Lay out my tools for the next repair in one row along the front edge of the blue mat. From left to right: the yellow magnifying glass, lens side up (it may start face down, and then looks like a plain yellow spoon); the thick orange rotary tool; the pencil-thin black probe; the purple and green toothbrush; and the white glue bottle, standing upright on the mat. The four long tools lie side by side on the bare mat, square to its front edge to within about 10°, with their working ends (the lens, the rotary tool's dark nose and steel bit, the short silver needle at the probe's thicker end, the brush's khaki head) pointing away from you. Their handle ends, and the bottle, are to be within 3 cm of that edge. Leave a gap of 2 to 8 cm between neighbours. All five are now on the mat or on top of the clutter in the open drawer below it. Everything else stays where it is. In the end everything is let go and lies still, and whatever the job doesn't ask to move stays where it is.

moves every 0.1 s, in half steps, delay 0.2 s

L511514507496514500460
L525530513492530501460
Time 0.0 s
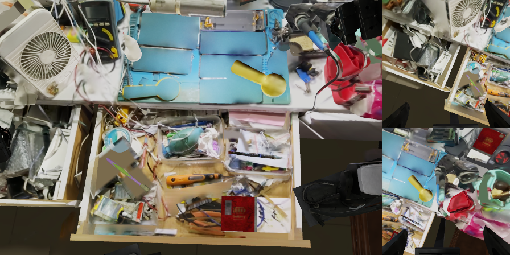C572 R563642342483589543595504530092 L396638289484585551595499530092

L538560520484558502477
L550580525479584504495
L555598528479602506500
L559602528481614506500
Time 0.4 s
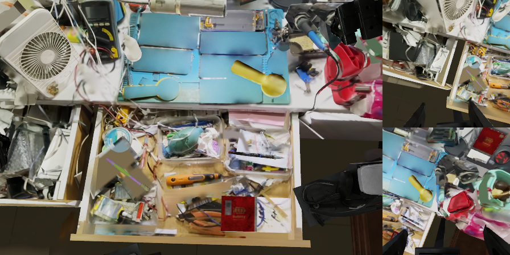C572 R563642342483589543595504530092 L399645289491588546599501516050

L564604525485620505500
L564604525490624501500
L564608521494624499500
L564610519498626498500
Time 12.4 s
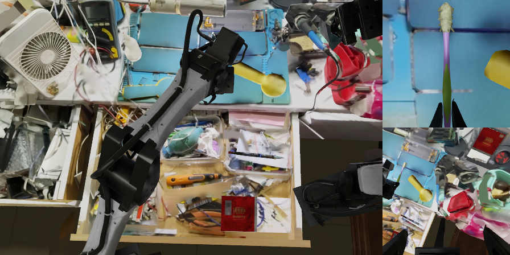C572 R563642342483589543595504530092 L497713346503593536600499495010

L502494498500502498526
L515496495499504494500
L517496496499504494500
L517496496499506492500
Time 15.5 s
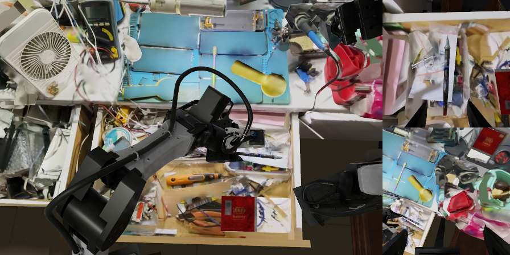C572 R563642342483589543595504530092 L511718301559580492490497401048

L512490503499506488500
L512490501499506488500
L512490501499506488500
L512490501499506488500
L512490501499506488500
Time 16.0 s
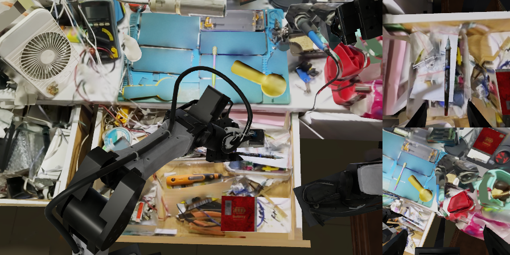C572 R563642342483589543595504531092 L511718301560580492490497401048

L512490501499506488500
L510490501497506490500
L512490501497506490500
L512488501499506488500
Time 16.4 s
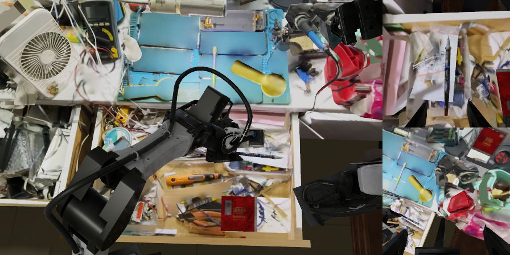C572 R563642342483589543595504530092 L511718301560580492490498401048

L512488501499506488500
L512488501497506490500
L512488501499506490500
L512488503499506488500
L522514484493508487500
L530540465487512487500
L547538477490512483500
L559520496494510479500
L551514493496508481500
L540520486493508485500
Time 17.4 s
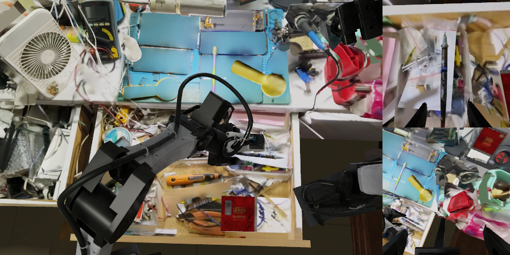C572 R563642342483589543595504531092 L513725300561578490488496401048

L534514485493506487500
L531512487493506487500
L518506502499502494500
L505506515504500498500
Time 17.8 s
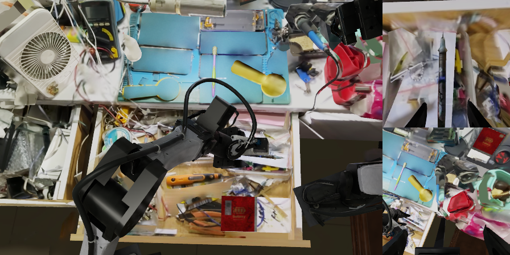C572 R563642342483589543595504531092 L516730299564576489487496401048

L503506514
L505506513
L507506509
L507506509
L507506509
L507504509
L507504509
L507504509
L507504509
L507506509
L507504509
L505504507
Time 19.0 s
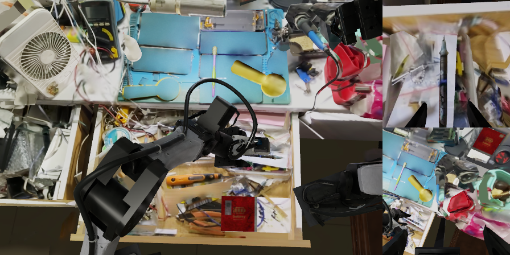C572 R563642342483589543595504531092 L517730299564576489487496401048

L505504507
L505504507
L505504507
L505504507
L504504504
L502504502
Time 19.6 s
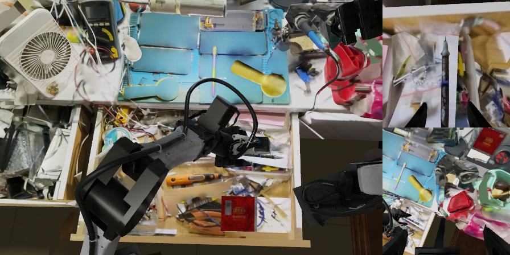C572 R563642342483589543595504531092 L518730300565576490487497401048

L500504500
L500504498
L500504498
L498504498
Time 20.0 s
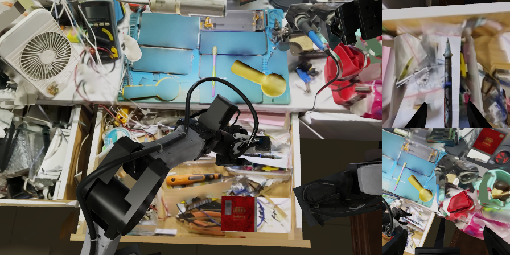C572 R563642342483589543595504531092 L518730301565576490487498401048

L498504498
L498504498
L498504498
L498504498
L498504496
L500502498498500502460
L500500500498500502460
L498500496496500502475
L498500496498500502490
L497500494498500502491
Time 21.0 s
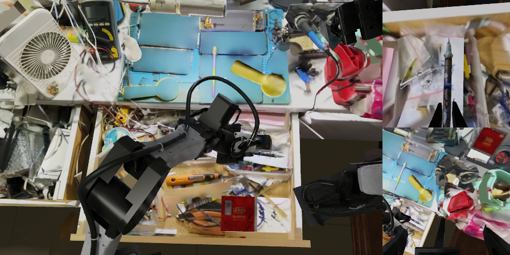C572 R563642342483589543595504531092 L519730302565575491487499401011

L496500496498500502491
L497500494
L496500496
L497500494
L499500494
L497500494
L496500496
L496500496
L497500494
L497500494
L497500494
L497500494
L497500494
L496500496
R500504502 L510448499497500494491
R498506504498500500500 L522396502497502486491
R498506504 L506358523501490490491
R500506504 L495320550509478493491
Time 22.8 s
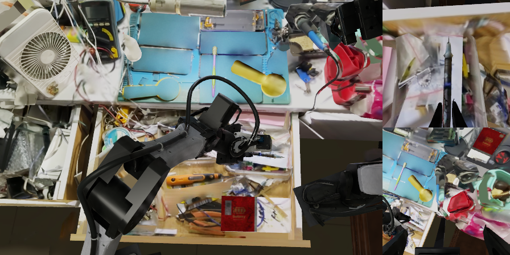C572 R563642342483589543595504531092 L518730301563577489487496401011

R502506504 L482300593512450497491
R502506504 L469302622514426501491
R500506504 L453334630510406505491
R500506504 L441360627505394507491
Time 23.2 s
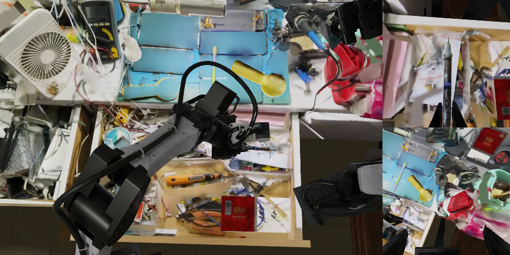C572 R563642342483589543595504530092 L513714304558581493501491400011

R500506504 L436404630506384505491
R500506504 L436434636510380503491
R500506504 L430444634517376496491
R502506504 L424450633523374492491
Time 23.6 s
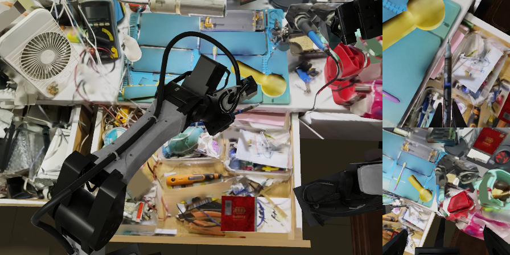C572 R563642342483589543595504531092 L504703322545587520549494413011

R502506504 L411490607521378494491
R500506502 L402520589519382494491
R500504502 L412528571521398492491
R500504502 L422534556519414490491
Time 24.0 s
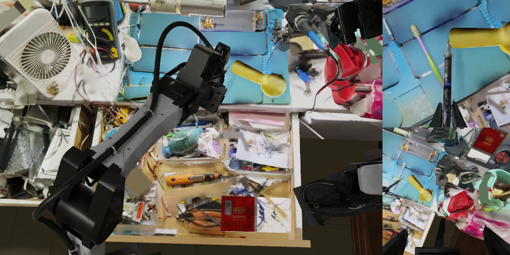C572 R563642342483589543595504530092 L494703339523584548589502454011

R502504502 L444536538515440491491
R502504502 L461532526513460491491
R500504502 L476524516509476493491
R500504502 L483520508505486494491
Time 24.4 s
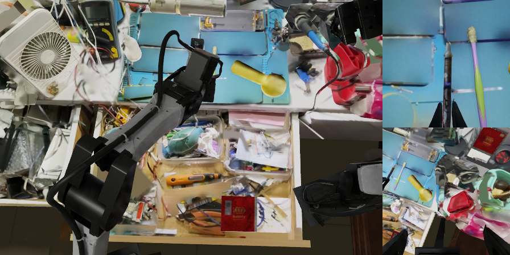C572 R563642342483589542595504530092 L485711348503580560600502491011

R500504502 L484518500502492498491
R502504502 L484518498
R500504502 L488504499502496500491
R500504502 L494492503504496498491
